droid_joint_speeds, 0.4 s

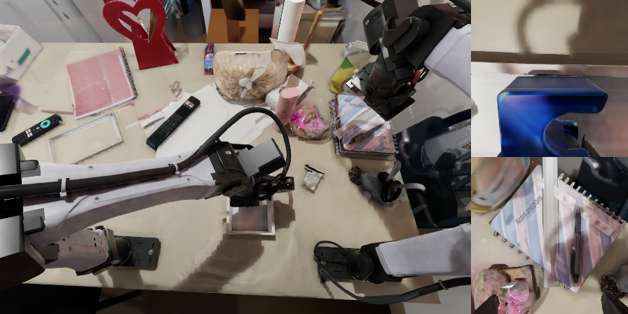R joints 9 101 89 -66 26 61, 378 -325 181, 27 -39 -88, -82 -58 1, 80. L joints -62 106 70 -41 5 25, 168 -33 53, 4 -24 -97, -100 -5 -3, 50. Camera 57 -10 580, 37 4 -93, 5 -100 -2

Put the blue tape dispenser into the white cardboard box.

[0.00, 0.00, 0.00, 0.00, 0.00, 0.00, 0.13, 0.00, -0.01, -0.01, 0.01, 0.01, 0.01, 0.57]
